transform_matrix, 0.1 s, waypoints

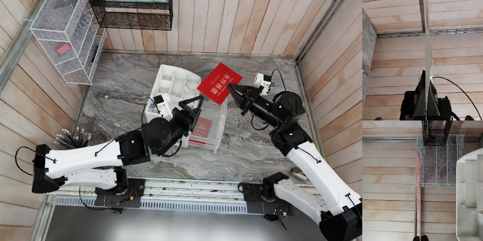R 267 -99 357, 61 79 5, 2 4 -100, 1. L 190 5 358, 78 -63 -3, -2 -6 100, 67. Camera -166 42 934, 47 2 -88, 4 -100 0
right matrix: 0.794 0.019 0.608 0.267 -0.608 0.044 0.793 -0.099 -0.012 -0.999 0.046 0.357; gripper: 0.001
left matrix: 0.628 -0.017 0.778 0.190 0.776 -0.063 -0.628 0.005 0.060 0.998 -0.026 0.358; gripper: 0.067

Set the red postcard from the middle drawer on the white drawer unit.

right matrix: 0.798 0.012 0.602 0.266 -0.602 0.043 0.797 -0.099 -0.016 -0.999 0.042 0.357; gripper: 0.000
left matrix: 0.606 -0.018 0.795 0.194 0.794 -0.055 -0.606 0.010 0.055 0.998 -0.019 0.359; gripper: 0.068
